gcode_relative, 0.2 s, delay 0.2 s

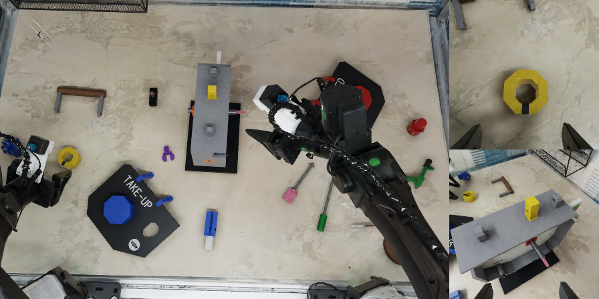R 329 -77 254, 44 73 -52, 86 -50 3, 57. L 273 377 49, 63 -23 -74, -36 -93 -1, 65. Camera 33 -11 1002, 30 0 -95, 3 -100 1

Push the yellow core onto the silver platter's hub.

T1 G91 G1 X0.0 Y0.0 Z0.0 A0.0 B0.0 C0.0 S58.1
T2 G91 G1 X0.0 Y0.0 Z0.0 A0.0 B0.0 C0.0 S65.1
